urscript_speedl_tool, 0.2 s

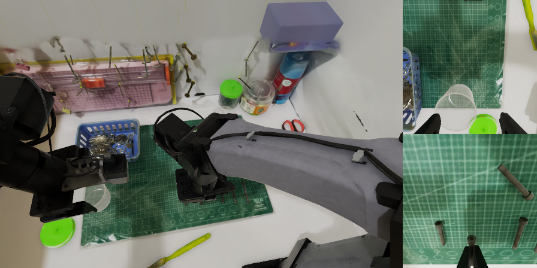R 29 522 151, 1 100 -1, 99 -1 17, 5. L -180 426 123, 29 95 5, 17 0 -98, 64. Camera 558, 5 85 52, 100 -6 0

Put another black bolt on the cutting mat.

speedl(in_tool([0.001, 0.002, -0.002, 0.00, 0.00, 0.00]), a=5) # right
rq_move(255) # right
speedl(in_tool([0.000, 0.000, 0.000, 0.00, 0.00, 0.00]), a=5) # left
rq_move(76) # left
